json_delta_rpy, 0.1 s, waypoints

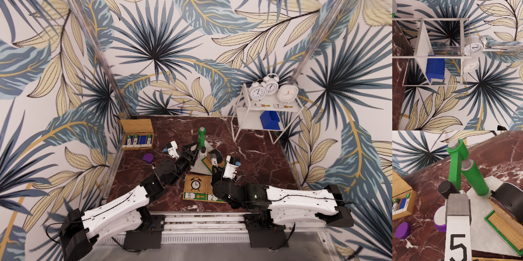R 187 -45 247, 87 27 -41, 5 -87 -49, 20. L 254 48 315, 78 -62 0, 0 0 100, 56. Camera -94 68 887, 62 -3 -79, -1 -100 3

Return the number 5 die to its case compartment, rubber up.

{"right": {"position": {"x": 16.9, "y": 7.4, "z": 39.8}, "rotation": {"roll": 21.5, "pitch": 1.7, "yaw": 3.4}, "grip": 0.05}, "left": {"position": {"x": -0.6, "y": -0.9, "z": -1.0}, "rotation": {"roll": 0.1, "pitch": -0.2, "yaw": -0.5}}}
